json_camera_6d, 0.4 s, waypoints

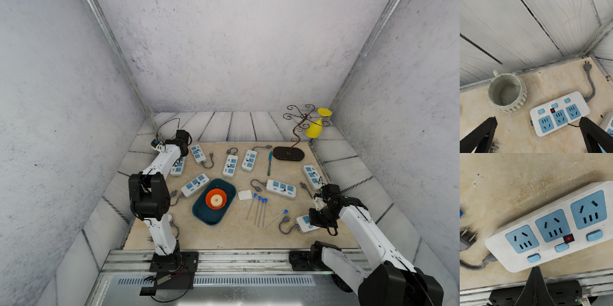R 401 334 681, 2 65 76, 97 16 -16, 0. L -354 30 799, -71 21 68, 32 -76 57, 95. Camera 801, 0 -66 -75
{"right": {"position": [0.401, 0.334, 0.681], "rotation": [0.224, -0.746, 0.628, 0.974, 0.160, -0.158], "gripper": 0.000}, "left": {"position": [-0.354, 0.030, 0.799], "rotation": [-0.634, -0.616, -0.468, 0.317, -0.759, 0.569], "gripper": 0.095}}

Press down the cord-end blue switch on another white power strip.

{"right": {"position": [0.400, 0.338, 0.681], "rotation": [0.220, -0.732, 0.645, 0.976, 0.163, -0.147], "gripper": 0.000}, "left": {"position": [-0.354, 0.031, 0.799], "rotation": [-0.636, -0.613, -0.468, 0.317, -0.761, 0.566], "gripper": 0.095}}
